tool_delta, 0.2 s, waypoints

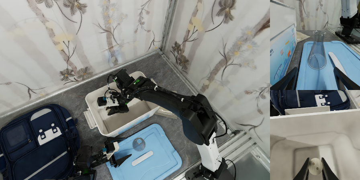R -122 663 264, -67 68 -28, -39 -1 92, 26. L -43 724 109, 92 13 37, 38 -5 -92, 78. Camera 787, 0 87 50, 100 0 0

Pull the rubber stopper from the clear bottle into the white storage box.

R461497537503501502493 L511502476503494502501
